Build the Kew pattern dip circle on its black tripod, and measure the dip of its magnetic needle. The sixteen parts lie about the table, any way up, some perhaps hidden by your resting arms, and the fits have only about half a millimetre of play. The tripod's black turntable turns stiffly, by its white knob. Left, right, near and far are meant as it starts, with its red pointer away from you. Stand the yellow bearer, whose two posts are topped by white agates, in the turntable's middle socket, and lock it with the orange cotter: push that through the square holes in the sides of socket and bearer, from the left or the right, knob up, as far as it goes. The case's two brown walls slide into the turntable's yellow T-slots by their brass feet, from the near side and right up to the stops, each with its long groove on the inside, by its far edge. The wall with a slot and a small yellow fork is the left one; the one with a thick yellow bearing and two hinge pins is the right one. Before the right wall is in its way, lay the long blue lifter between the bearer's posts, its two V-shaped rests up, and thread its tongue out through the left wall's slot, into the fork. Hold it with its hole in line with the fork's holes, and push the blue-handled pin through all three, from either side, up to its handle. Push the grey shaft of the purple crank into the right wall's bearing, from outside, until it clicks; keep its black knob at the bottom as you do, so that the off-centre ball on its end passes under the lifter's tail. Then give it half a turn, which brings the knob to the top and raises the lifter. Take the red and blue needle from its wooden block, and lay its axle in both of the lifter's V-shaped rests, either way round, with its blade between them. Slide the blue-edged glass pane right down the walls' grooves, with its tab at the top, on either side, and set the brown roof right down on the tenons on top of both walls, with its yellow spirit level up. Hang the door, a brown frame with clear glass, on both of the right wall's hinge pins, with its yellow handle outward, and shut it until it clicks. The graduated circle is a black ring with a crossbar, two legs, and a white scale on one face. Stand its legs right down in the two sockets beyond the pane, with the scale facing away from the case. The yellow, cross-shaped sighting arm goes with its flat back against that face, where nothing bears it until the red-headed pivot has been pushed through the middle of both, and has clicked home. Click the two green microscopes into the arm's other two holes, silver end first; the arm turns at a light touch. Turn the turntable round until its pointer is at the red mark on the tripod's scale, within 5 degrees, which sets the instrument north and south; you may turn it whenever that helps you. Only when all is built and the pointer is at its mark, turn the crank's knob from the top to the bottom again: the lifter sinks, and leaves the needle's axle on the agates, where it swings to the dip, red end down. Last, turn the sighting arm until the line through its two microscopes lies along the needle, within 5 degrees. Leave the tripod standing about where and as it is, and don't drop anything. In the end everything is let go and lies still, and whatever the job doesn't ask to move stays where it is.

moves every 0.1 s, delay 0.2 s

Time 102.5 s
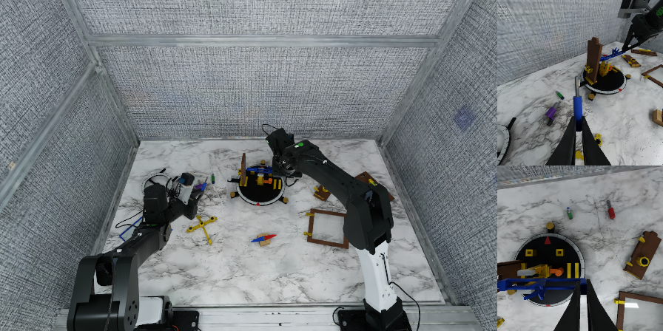C551 R532693397507587548599499487008 L457691370551539577583501444010

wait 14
R500500500
R500501500
hold
R500502501
R500502500
R499503500
R500503500
R500504500
R500505500
R500505499
R500506499
R501507499
R501507499
